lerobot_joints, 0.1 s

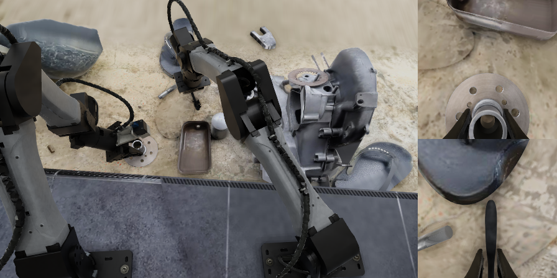R joints 24 173 143 -45 2 8, 535 8 14, 24 7 -97, 28 -96 0, 18. L joints 8 138 56 -7 39 88, 324 168 25, 9 -62 -78, -99 -16 1, 38. Camera 5 -4 775, 41 -5 -91, -5 -100 3
{"right_j1.pos": 24.2, "right_j2.pos": 173.3, "right_j3.pos": 142.9, "right_j4.pos": -45.0, "right_j5.pos": 2.1, "right_j6.pos": 8.0, "right_grip.pos": 19, "left_j1.pos": 7.6, "left_j2.pos": 138.3, "left_j3.pos": 56.3, "left_j4.pos": -7.3, "left_j5.pos": 38.7, "left_j6.pos": 88.1, "left_grip.pos": 41}

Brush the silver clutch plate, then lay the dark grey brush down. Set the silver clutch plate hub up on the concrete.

{"right_j1.pos": 24.2, "right_j2.pos": 173.7, "right_j3.pos": 143.3, "right_j4.pos": -45.6, "right_j5.pos": 1.7, "right_j6.pos": 7.6, "right_grip.pos": 0, "left_j1.pos": 7.6, "left_j2.pos": 138.2, "left_j3.pos": 56.2, "left_j4.pos": -7.5, "left_j5.pos": 38.7, "left_j6.pos": 88.1, "left_grip.pos": 0}
